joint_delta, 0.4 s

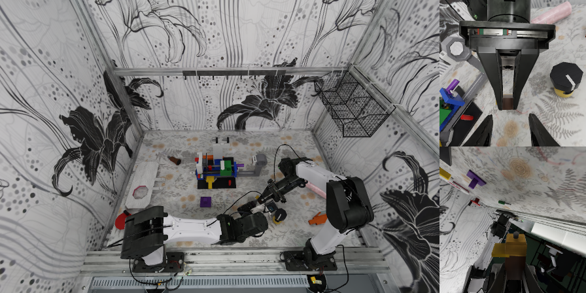R joints 11 98 61 -72 -59 37, 204 -121 134, -33 80 -50, -69 -56 -46, 17. L joints -81 93 55 -2 -35 1, 170 -98 151, 69 -52 -50, -72 -56 -41, 39. Camera -129 58 895, 64 0 -77, -1 -100 -1

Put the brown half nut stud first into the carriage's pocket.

R500502500500500500483 L500488486500492499501
